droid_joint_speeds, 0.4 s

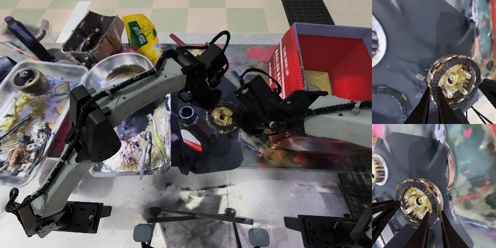R joints 44 106 68 -30 10 76, 318 -133 59, 39 14 -91, -49 -80 -33, 20. L joints -46 150 141 -62 11 -19, 376 -37 49, 8 -35 -93, -49 -83 27, 13. Camera 61 19 572, 42 5 -91, 5 -100 -3

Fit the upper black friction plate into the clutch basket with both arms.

[0.00, 0.02, -0.03, 0.05, 0.00, 0.00, 0.79, 0.00, 0.00, 0.00, 0.00, 0.01, 0.00, 0.93]
